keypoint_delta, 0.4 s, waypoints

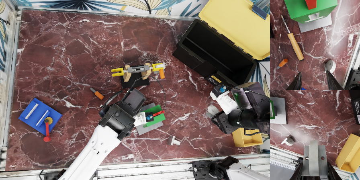R 416 633 73, -2 99 13, 88 -4 47, 40. L 69 715 56, 13 99 5, 15 3 -99, 44. Camera 857, 17 96 24, 98 -17 0

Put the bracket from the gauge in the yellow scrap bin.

R594528536584498475502499450 L546514424355485517409482523
